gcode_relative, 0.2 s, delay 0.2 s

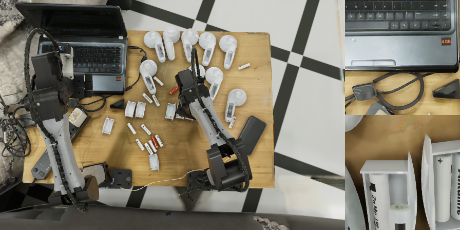R 237 -112 57, 0 -2 -100, -23 -97 2, 10. L 277 248 306, 48 2 -88, -1 -100 -2, 93. Camera -17 -50 1263, 20 1 -98, 2 -100 0

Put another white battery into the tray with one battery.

T1 G91 G1 X0.2 Y0.3 Z0.4 A0.0 B0.0 C0.0 S5.2
